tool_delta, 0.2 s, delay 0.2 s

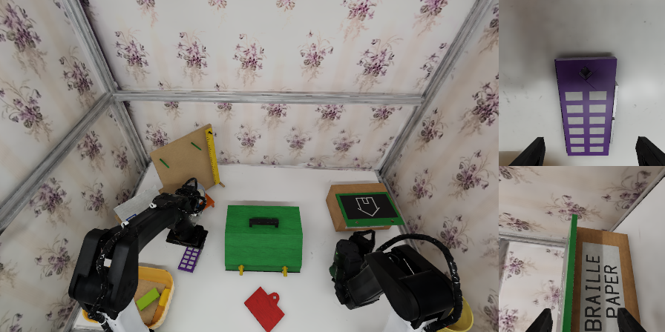R 398 750 384, 75 11 65, 4 98 -21, 49. L -209 791 386, 3 100 2, 97 -2 -23, 75. Camera 851, 0 72 70, 100 1 0

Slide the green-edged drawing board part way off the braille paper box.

R495475499507499512501 L499500501500500500501
